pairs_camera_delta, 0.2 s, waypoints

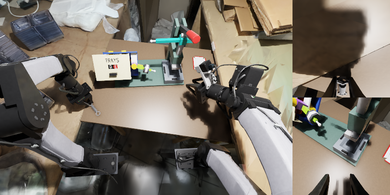R 194 -58 530, -51 -36 78, 79 -56 26, 36. L -286 25 623, 16 56 81, 73 -62 28, 20. Camera 599, 1 -41 -91

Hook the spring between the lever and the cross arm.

R: position x=+1 y=-1 z=+0 rotation rx=+0.0 ry=+0.2 rz=-0.3 grip=+1 | L: position x=+2 y=-1 z=-24 rotation rx=-0.2 ry=-0.1 rz=+0.3 grip=-20
